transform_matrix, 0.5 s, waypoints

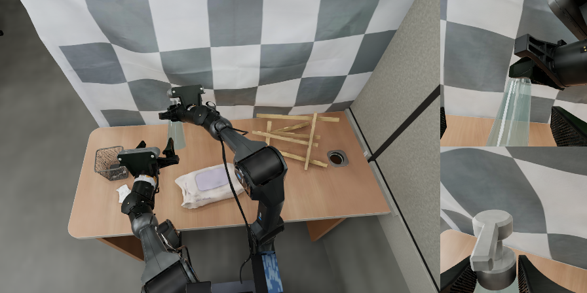R 411 109 197, 63 54 -56, 40 -84 -36, 33. L 264 159 217, 98 -13 -17, -9 -97 20, 88. Camera -186 -31 913, 52 -1 -85, -6 -100 -3
right matrix: 0.664 0.403 0.630 0.411 -0.003 -0.841 0.541 0.109 0.748 -0.361 -0.557 0.197; gripper: 0.033
left matrix: 0.187 -0.092 0.978 0.264 0.185 -0.975 -0.127 0.159 0.965 0.205 -0.165 0.217; gripper: 0.088

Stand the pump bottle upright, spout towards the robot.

right matrix: 0.384 0.120 0.915 0.418 -0.089 -0.982 0.167 0.066 0.919 -0.145 -0.367 0.166; gripper: 0.000
left matrix: 0.462 0.195 0.865 0.293 -0.021 -0.973 0.231 0.243 0.886 -0.125 -0.446 0.176
